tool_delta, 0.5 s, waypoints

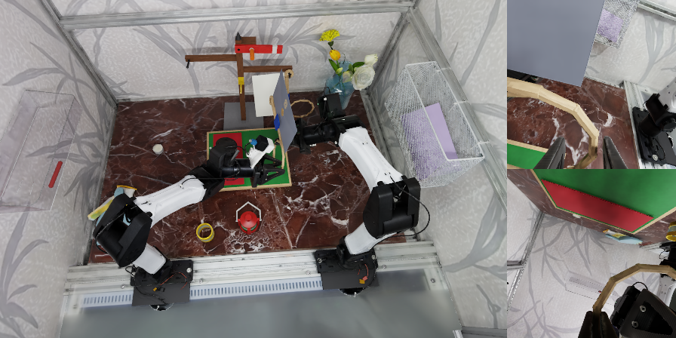R 73 744 475, -89 46 7, 9 32 -94, 8. L 70 750 387, 97 21 12, 18 -27 -95, 33. Camera 987, -1 89 45, 100 1 0

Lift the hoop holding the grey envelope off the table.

R500500500500500500492 L504503507500502502501
